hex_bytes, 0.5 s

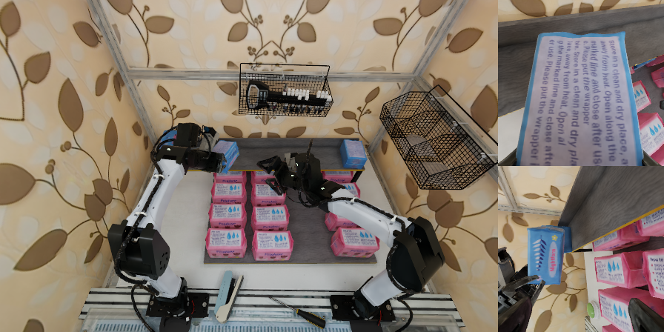R 57 636 501, -75 36 56, 37 92 -10, 92. L -116 620 538, 44 72 54, 89 -24 -40, 71. Camera 882, 0 77 64, 100 0 0

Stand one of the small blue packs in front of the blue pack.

86F79392B7E18B99490007C48AA8E47697CE813AC1
